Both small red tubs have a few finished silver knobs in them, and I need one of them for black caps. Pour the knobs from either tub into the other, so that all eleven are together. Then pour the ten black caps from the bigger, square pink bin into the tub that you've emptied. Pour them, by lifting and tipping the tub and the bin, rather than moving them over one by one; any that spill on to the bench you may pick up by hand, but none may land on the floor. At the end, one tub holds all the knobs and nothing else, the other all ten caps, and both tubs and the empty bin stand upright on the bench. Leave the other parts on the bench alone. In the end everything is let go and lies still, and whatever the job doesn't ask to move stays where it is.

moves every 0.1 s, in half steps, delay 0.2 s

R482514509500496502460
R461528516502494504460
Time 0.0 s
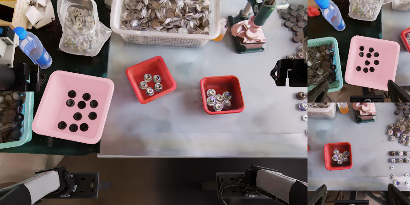C571 R592638322500590544600500501094 L416638319500590544600501499093

R441540525502490506478
R434538531508492506500
R438528535512494507500
R438526537514496507500
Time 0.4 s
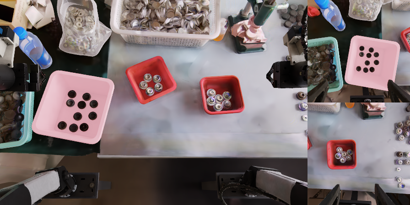C571 R584646324495592540600502508053 L416638319500590544600501499093

R436526539516496509500
R434528541516496509500
R454514534514500507500
R454512536514498507500
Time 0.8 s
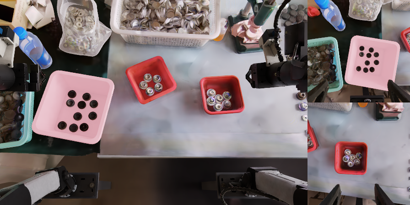C571 R573654327489591540599506514053 L416638319500590544600501499093

R448518540512498509500
R434538541510494508500
R450530534508496508500
R450528536508496508500
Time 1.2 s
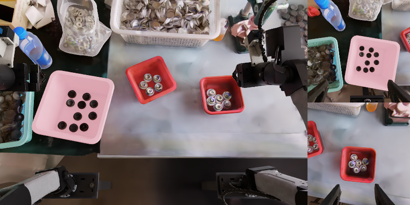C571 R566657331486589543598507517053 L416638319500590544600501499093

R446526539510496508500
R432536543510494510500
R444530533506494508500
R446528535508496508500
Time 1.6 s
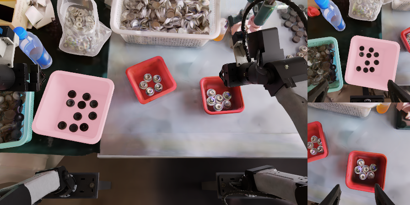C571 R556664335481588543597509523053 L416638319500590544600501499093

R440526539510496510500
R428538541508492510500
R444530533506494508500
R444528535508494510500
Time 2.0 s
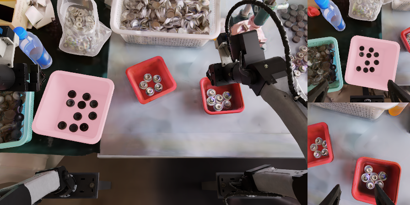C571 R548671339477587543596511527053 L416638319500590544600501499093

R438528535507494512500
R424538538507490512500
R439530529505492512500
R439530529505492512500
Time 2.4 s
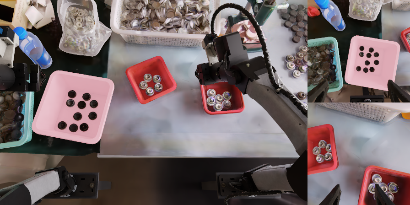C571 R540677343474586543594513531053 L416638319500590544600501499093

R434526533507492514500
R424534536507490514500
R437528529505492512500
R445516529505492512500
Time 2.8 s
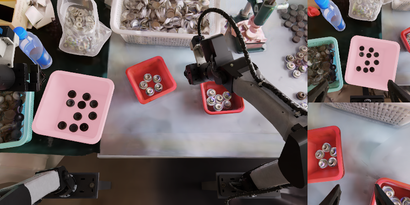C571 R531684346470585542592515535053 L416638319500590544600501499093

R451506530507494512500
R449506530507494512500
R451502528508494510500
R455494528507494512500
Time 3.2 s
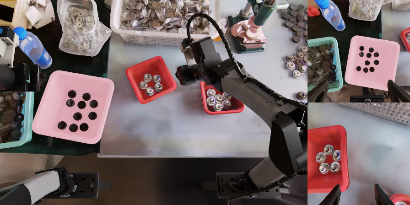C571 R526690348467585541591517538053 L416638319500590544600501499093

R461488526508496510500
R463486524508496510500
R465488522508496510500
R465492520506496510500
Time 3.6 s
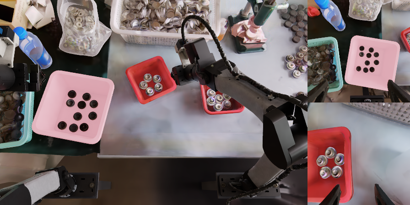C571 R522692350465584541590518540053 L416638319500590544600501499093

R467494520506496510500
R469490519506498508500
R473486517506498508500
R477482517506498508500
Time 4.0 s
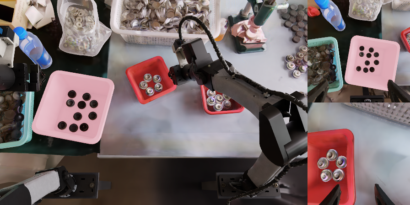C571 R520694351464584541589519541053 L416638319500590544600501499093

R481482517506498508500
R481484515504500508500
R481484515504500508500
R485486511504500506500
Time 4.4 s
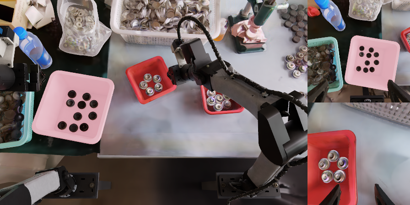C571 R519693351463583541589519541053 L416638319500590544600501499093

R490492506
R494498502
hold
hold
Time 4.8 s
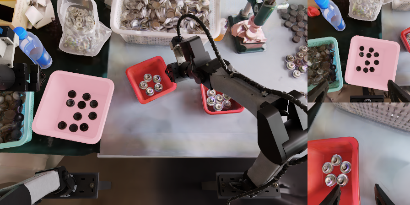C571 R518691353461581543589521542053 L416638319500590544600501499093

hold
hold
R496514504
R490528506
R482550509
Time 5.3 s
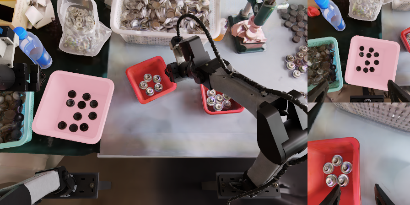C571 R517692353460581543588521542053 L416638319500590544600501499093

R477564513
R481564513
R485556513
R496532510502502500460
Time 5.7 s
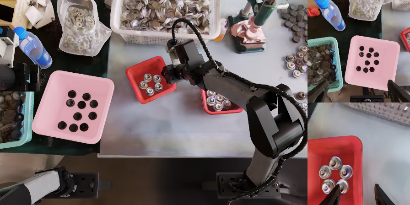C571 R513701354460582541588522542053 L416638319500590544600501499093

R502516506504502498460
R506506502502502498466
R506504500502502498484
R506504500502502498485
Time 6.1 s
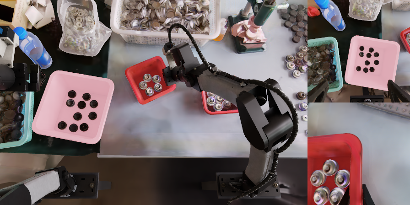C571 R512704355460582541588522542016 L416638319500590544600501499093

R506504500502500498485
R506504500
R506490500
R506476500
R504458500
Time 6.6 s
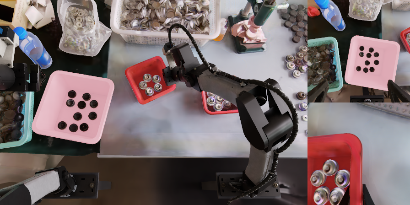C571 R512704355459581541588522542016 L416638319500590544600501499093

R504436500
R504438500
R504440500
R500442502506500502490
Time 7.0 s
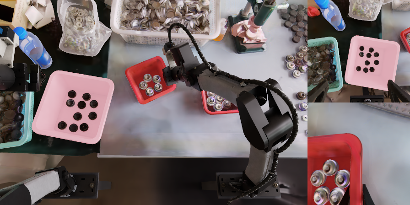C571 R512704355461583540588521542016 L416638319500590544600501499093

R498444504506500504490
R498444506508500504490
R496444506508498504490
R494446508508498506490
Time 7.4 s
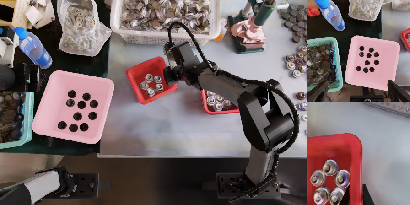C571 R513703354463584539589520541016 L416638319500590544600501499093

R491454512508498506490
R491472512506500506490
R496492506
R498506500
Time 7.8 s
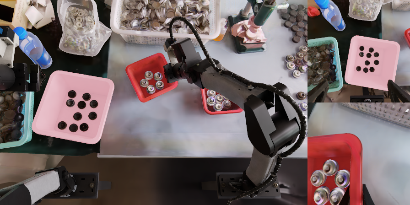C571 R513696355461582543589520542016 L416638319500590544600501499093

R498508498
R496508498
R498508498
R498508498
R498508498
R498508498
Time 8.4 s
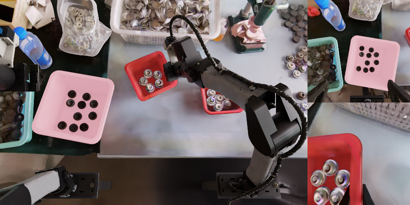C571 R512696355461582542588521542016 L416638319500590544600501499093

R500508500
R500508500
R500508500
R500508498
R502510498
R502510498
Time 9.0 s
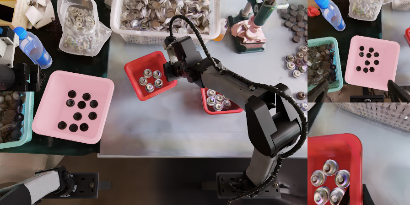C571 R512695356460581543588521542016 L416638319500590544600501499093

R502510498
R502510498
R502508498
R502508498
R502508498
R502506498
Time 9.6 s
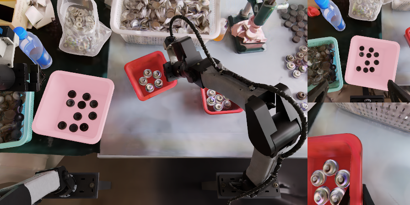C571 R512696355460581543588521542016 L416638319500590544600501499093

hold
hold
hold
hold
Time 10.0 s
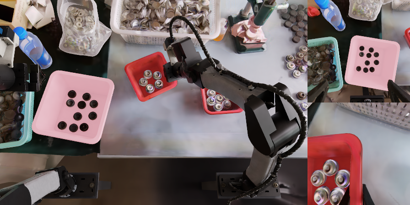C571 R512696355460582542588521542016 L416638319500590544600501499093

R500474500
R500448500
R506406500500498498490
R512362505502496498490
R538338506502490492490
R566332499503484486490
R565376491501486486490
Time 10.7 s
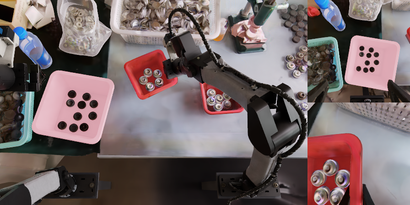C571 R512687356462583539588521542016 L416638319500590544600501499093

R575412480497484482490
R578440468491480480490
R586440468491476478490
R565440475495480484490
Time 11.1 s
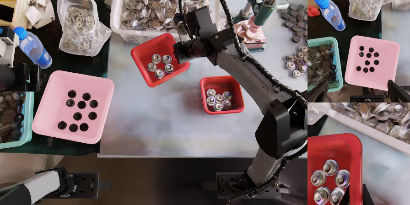C571 R522673359465586538587515546016 L416638319500590544600501499093

R571444479497478482490
R575454476497476480490
R587456474495472478490
R573464475495478482490
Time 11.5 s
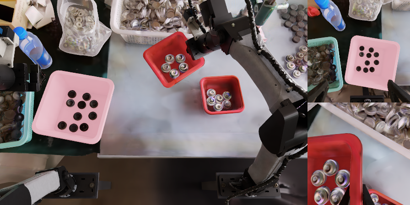C571 R533667359470589534584509553016 L416638319500590544600501499093

R575466476495476480490
R575470472493474478490
R587472472493472476490
R571480473491478478490
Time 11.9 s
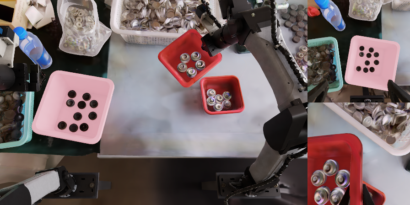C571 R544662359474591532580502560016 L416638319500590544600501499093

R577488472489478475490
R580490470489474471490
R594486470490472467490
R579486472491478474490
